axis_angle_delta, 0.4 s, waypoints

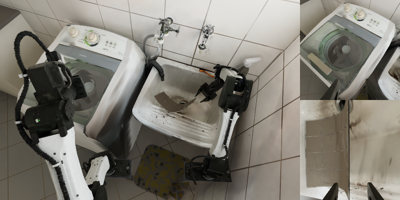R 423 -249 245, -11 46 -88, -71 -65 -25, 42. L 227 309 675, 75 28 -59, 34 -94 -1, 39. Camera -82 22 1140, 47 3 -88, 4 -100 -1

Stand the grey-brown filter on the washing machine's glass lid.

right position: -0.3 2.5 -4.0; rotation: 0.54 -0.69 -0.48 2.1; gripper: 4.3
left rotation: 0.38 -0.90 -0.21 0.1; gripper: 4.1
